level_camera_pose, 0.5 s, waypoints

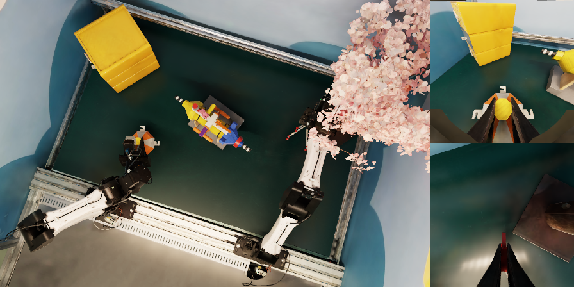R 378 1344 276, 14 93 34, 87 5 -50, 10. L -281 1280 179, 3 38 93, 100 -3 -2, 26. Camera 1404, 0 99 13, 100 0 0
R594836319514593534587505450010 L430820295503538593600497498026

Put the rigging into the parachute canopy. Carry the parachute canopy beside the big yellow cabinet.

R568833283473595518556530423000 L465783295535545582592498462000
